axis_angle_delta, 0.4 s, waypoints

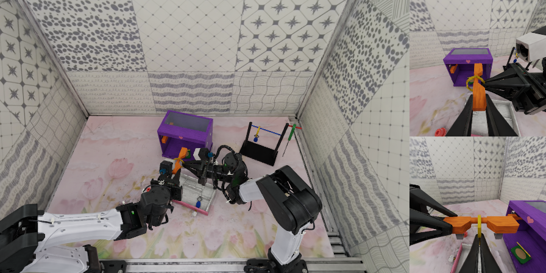R 315 6 185, 28 96 -2, 96 -28 0, 4. L 271 39 209, 94 -26 -22, -27 -96 0, 21. Camera -117 -56 884, 63 -1 -78, -1 -100 1

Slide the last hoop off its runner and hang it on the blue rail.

right position: 0.0 -0.9 1.1; rotation: 0.00 0.01 1.00 6.5; gripper: 0.0
left position: 0.0 0.0 -0.1; rotation: -0.25 -0.97 -0.08 0.1; gripper: 0.0
